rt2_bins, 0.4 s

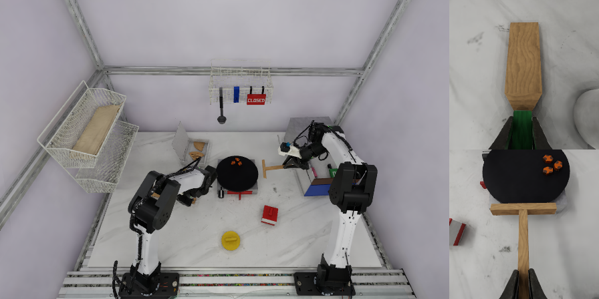R 428 -224 130, 2 63 -78, 100 -4 -1, 11. L 332 249 30, 20 64 -74, 96 -26 4, 17. Camera -126 54 890, 65 -1 -76, 0 -100 1

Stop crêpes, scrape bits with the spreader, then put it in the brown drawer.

0 128 128 128 128 128 128 255 128 128 118 128 128 128 255
